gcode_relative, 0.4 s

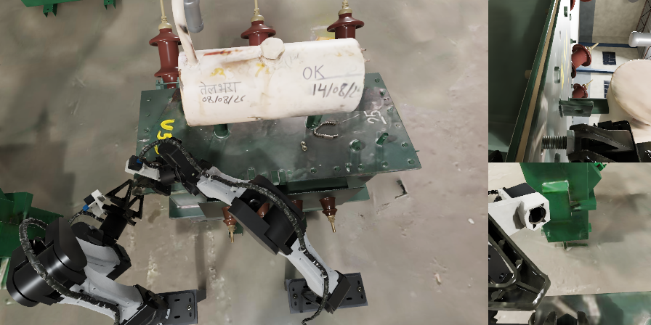R 346 267 32, 1 91 -40, 99 -5 -9, 15. L 324 283 27, 90 -43 -12, 12 -3 99, 92. Camera 58 -22 803, 38 -2 -92, -10 -100 -1

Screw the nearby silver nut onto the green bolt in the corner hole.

T1 G91 G1 X-0.6 Y-3.1 Z-0.1 A0.3 B0.5 C0.7 S0.0
T2 G91 G1 X12.2 Y-5.5 Z0.4 A0.0 B0.0 C0.0 S92.9
